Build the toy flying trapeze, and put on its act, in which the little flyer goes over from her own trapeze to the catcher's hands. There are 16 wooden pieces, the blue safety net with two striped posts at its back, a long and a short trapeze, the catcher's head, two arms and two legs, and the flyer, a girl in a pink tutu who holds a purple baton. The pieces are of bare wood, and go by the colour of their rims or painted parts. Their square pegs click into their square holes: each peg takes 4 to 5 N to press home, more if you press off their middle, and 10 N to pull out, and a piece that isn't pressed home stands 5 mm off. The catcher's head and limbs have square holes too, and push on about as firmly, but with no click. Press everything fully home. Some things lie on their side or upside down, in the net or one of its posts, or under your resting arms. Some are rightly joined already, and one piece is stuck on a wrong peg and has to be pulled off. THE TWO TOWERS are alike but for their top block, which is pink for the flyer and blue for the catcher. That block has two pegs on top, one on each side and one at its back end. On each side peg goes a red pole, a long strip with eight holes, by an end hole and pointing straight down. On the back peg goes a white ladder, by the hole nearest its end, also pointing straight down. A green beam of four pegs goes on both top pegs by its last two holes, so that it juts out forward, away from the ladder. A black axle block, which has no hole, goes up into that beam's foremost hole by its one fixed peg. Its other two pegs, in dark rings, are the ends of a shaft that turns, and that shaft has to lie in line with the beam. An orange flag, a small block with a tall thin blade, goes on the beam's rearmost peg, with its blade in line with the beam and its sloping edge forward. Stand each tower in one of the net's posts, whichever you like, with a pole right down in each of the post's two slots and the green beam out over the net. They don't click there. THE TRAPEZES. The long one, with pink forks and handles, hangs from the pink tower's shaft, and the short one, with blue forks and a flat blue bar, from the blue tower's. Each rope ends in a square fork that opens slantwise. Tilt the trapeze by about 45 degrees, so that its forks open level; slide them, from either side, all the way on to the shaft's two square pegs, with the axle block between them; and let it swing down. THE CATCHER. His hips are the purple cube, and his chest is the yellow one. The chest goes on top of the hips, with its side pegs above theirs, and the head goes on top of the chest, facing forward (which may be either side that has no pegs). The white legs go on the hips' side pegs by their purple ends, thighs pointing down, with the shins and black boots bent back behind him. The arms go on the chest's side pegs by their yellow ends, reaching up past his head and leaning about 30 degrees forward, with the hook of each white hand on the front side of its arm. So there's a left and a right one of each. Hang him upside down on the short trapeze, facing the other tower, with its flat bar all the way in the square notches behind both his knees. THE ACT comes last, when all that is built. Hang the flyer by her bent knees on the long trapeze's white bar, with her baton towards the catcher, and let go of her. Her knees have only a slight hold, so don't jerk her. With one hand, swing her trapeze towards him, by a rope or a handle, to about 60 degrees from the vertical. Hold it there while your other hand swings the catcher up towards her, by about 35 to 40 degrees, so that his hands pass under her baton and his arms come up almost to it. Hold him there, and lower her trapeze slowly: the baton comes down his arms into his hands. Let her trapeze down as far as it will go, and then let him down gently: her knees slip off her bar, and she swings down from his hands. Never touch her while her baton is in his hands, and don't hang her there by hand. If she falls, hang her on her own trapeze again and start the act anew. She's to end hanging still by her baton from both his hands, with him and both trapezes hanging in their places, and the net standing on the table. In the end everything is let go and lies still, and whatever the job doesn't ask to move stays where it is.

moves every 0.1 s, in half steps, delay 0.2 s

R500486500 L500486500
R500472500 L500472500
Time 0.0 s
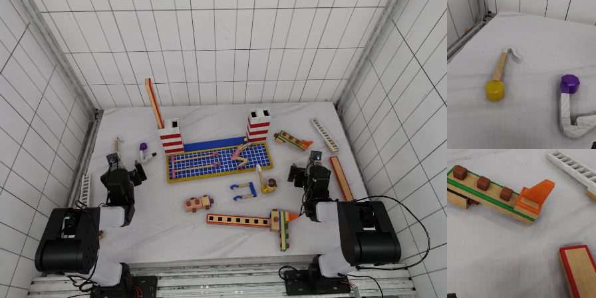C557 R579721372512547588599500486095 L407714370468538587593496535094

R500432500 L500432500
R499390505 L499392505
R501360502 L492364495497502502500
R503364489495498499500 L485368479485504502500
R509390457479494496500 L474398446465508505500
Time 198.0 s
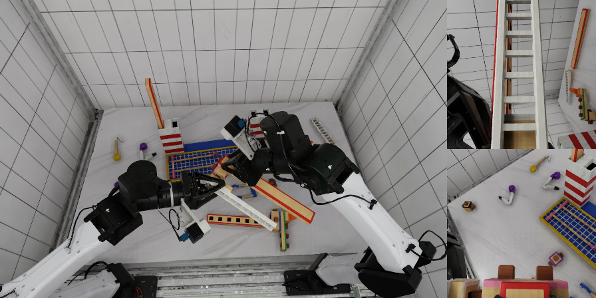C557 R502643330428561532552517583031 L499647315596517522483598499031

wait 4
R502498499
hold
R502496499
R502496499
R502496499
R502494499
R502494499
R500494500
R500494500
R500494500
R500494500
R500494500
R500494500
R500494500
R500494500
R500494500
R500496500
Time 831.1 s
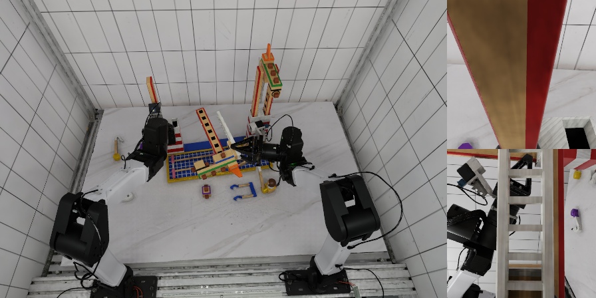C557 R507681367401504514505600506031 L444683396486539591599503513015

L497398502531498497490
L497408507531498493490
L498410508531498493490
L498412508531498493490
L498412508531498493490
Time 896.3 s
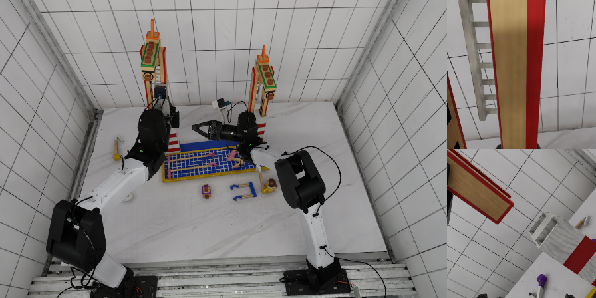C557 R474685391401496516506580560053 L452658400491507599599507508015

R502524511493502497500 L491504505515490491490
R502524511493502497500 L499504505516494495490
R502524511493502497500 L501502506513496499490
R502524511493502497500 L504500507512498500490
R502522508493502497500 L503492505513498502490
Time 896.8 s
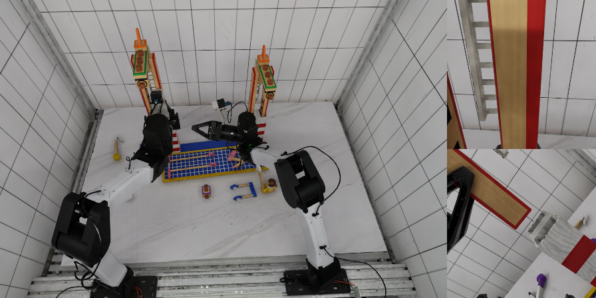C557 R474685392401496516506580560053 L450662400486506599599500514015

R503518505493502497500 L505492504513498502490
R502510503 L505496504511498503490
R501506502 L506500506509500504490
R500508500 L506500506509500504490
R500506500 L504494507509500504490
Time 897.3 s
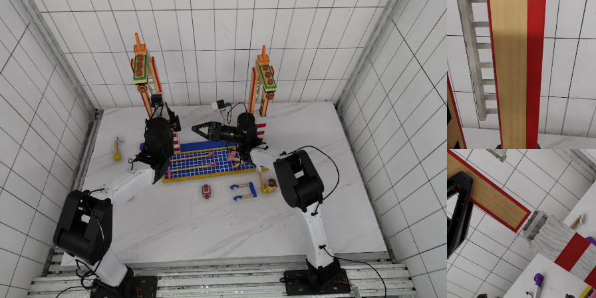C557 R474687392401497517507581559053 L450665400486505599599499514015

R503506501 L504490507509500504490
R503506501 L504486507509500504490
R503506501 L503484505509500504490
R500506500 L503486505509500504490
R500506500 L505488504508500505490
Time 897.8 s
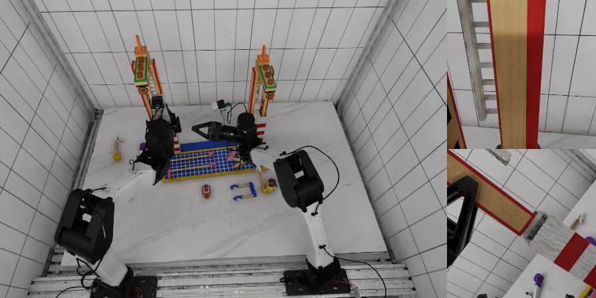C557 R474687392401497517507581559053 L450666400486504599599499514015

R500506500 L502488503508500505490
R502504499 L504490502505500504490
L504492502505500504490
L504494502505500504490
L504494502505500504490
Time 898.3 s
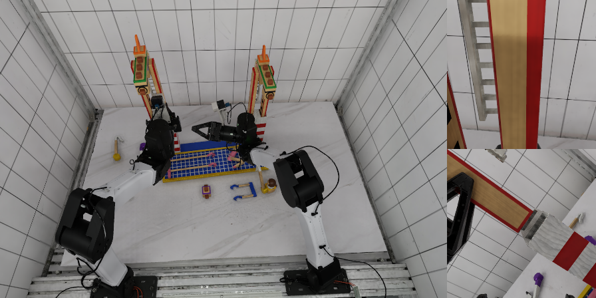C557 R474687392401498517508581558053 L450665401486502599599498514015

L504494502505500504490
L502492503505500504490
L505492504505500504490
L504494502503500505490
L504494502503500505490
L504492502503500505490
L504492502503500505490
L505498501503500505490
L508504502504500507490
L508504502504500507490
L508508502501500506490
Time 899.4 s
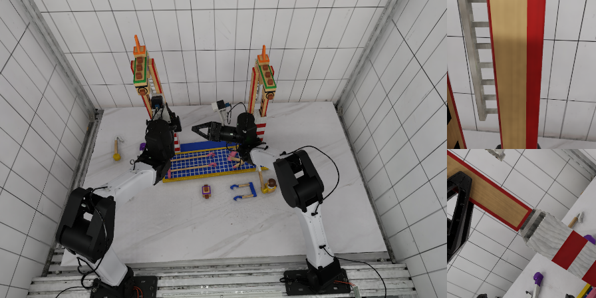C557 R474688392401498517508581557053 L450665401486502599599498514015

L507508500501500506490
L505502501503500505490
L503500501503500505490
L501496502503500505490
L501494502503500505490
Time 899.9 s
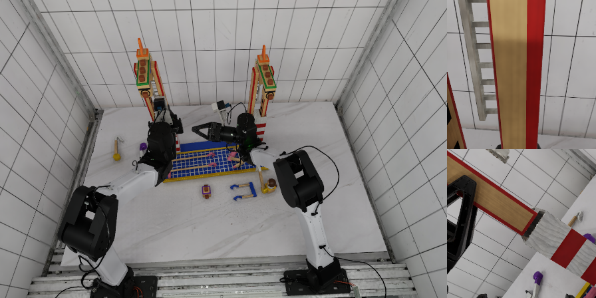C557 R474688392401498517508582557053 L451667401487502599599498513015

L501494502503500505490
L501494502503500505490
L501494502503500505490
L503494501503500505490
L501496502503500505490
L501496502
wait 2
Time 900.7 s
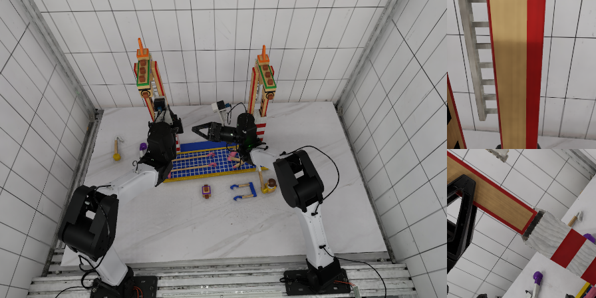C557 R474688392401498517508582557053 L451667401487501599599499513015

hold
L501502502
L501506502
L503512501
L503514501
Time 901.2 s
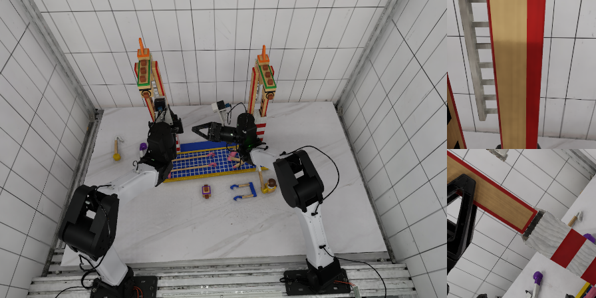C557 R474688392401498517508582557053 L451667401487500599599500513015

L502514499
L502510499
L500526500495500503490
L501544502491500505490
L503562501487500506490
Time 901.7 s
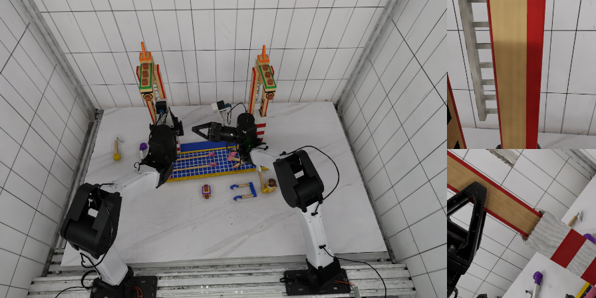C557 R474688392401498517508582557053 L451671401487501599599500513015

L500578500483500506490
L500570500485500507490
L499560498487500506490
L499560498487500506490
L499562498485500507490
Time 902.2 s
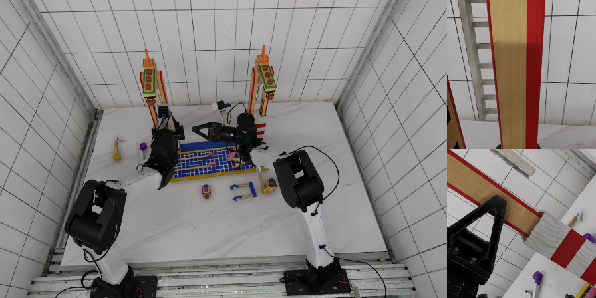C557 R474688392401498517508582557053 L452677401487502599599501513015

L499566498484500505490
L499568498484500505490
L500570500484500505490
L499568498485500507490
L499560498485500507490
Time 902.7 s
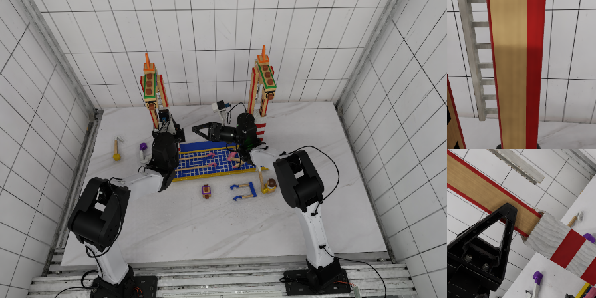C557 R474688392401498517508582557053 L451681401487502599599501513015

L499560498484500508490
L498544501485500507490
L499528503490500506490
L499514503495500503490
L501500502499500503490
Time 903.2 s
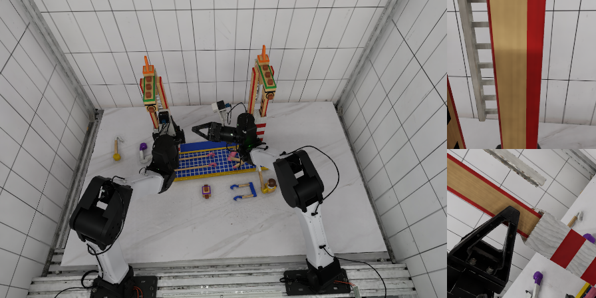C557 R474688392401498517508582557053 L451681401487500599599500513015

L499500503
hold
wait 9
L501500502500500500514
L501500502500500500505
hold
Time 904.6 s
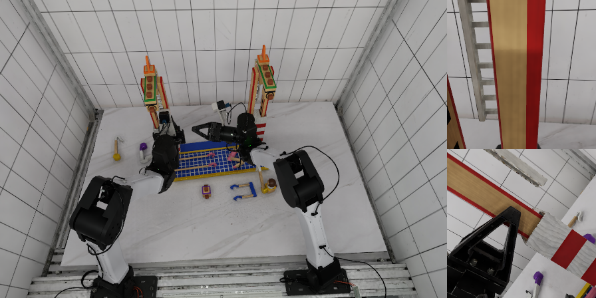C557 R474688392401498517508582557053 L451681401487500599599501513016

L500510500
L500518500
L500518500495500499500
L500518500495500499500
L500518500495500499500
L500518500495500499500
L500518500495500499517
L500516500495500499517
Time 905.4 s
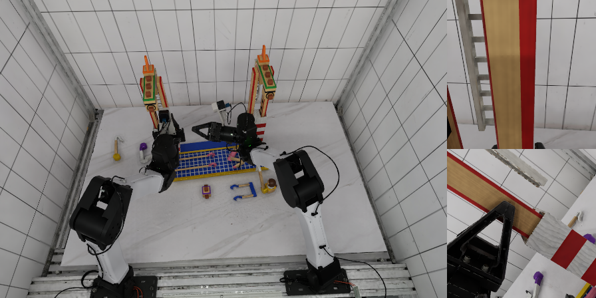C557 R474688392401498517508582557053 L452679401487498599599501513024

L499514498495500499510
L499514498
L499512498
L499512498
L501512490
L502512480
L502512466
L504510453
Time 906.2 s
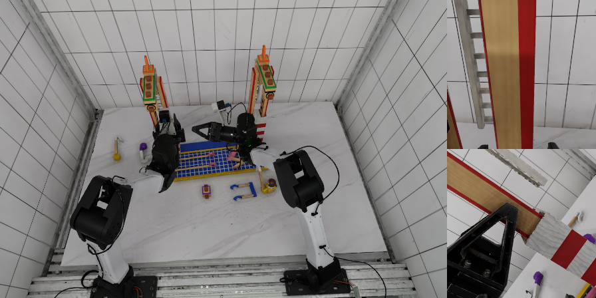C557 R474688392401498517508582557053 L452681401487499599599501513037

L507498430
L506482414504498495500
L503476416506498494500
L471464438509502488495
L437458459511506484495
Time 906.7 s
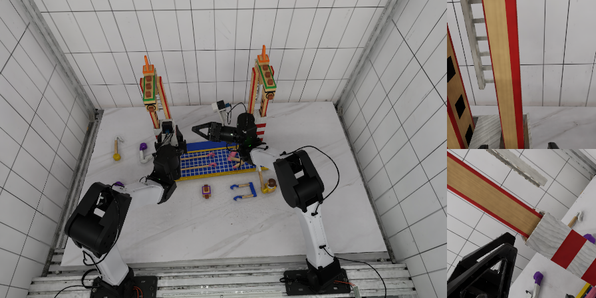C557 R474688392401498517508582557053 L455684389488503599599504511037

L416456467509510480500
R506504494501498497500 L409462478503518482492
R512506488501496495500 L421476482493530485492
R514508484502496492500 L441496487487536489495
R529520471501494483500 L461526486474540492494
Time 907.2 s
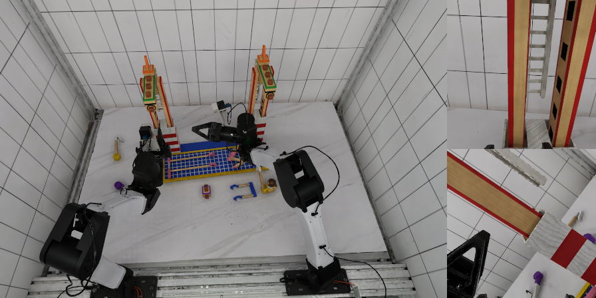C557 R474688391401499516509582557053 L435674384492498600599493508025

R543536455500490474500 L481548484466544495495
R544542452499488472500 L493552481466540495500
R549540446498488473500 L498548478468538494500
R552542440496486474500 L503538477470536493500
R558546430492486472500 L501530478471534492500
